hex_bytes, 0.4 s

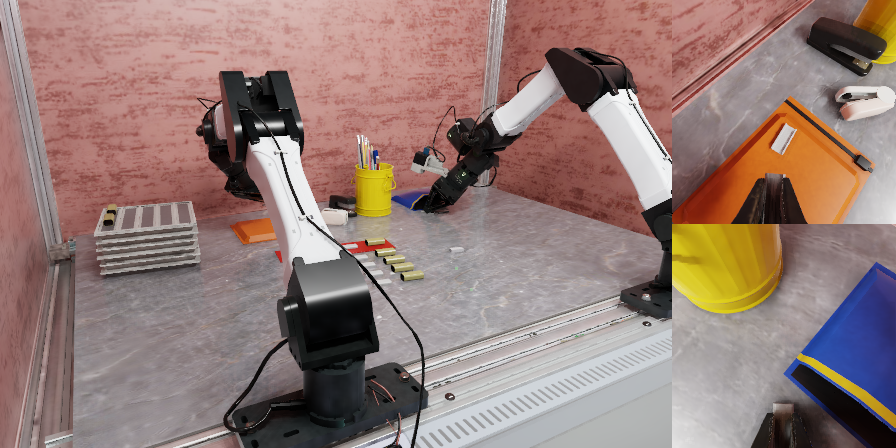R 231 344 1137, -58 77 27, 42 0 91, 13. L -148 287 1019, 34 67 66, 90 -4 -43, 13. Camera 360, 0 32 95, 100 0 0

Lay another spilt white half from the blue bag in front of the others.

800800801800800800EDA674A0A79E7147ED8B6FFF
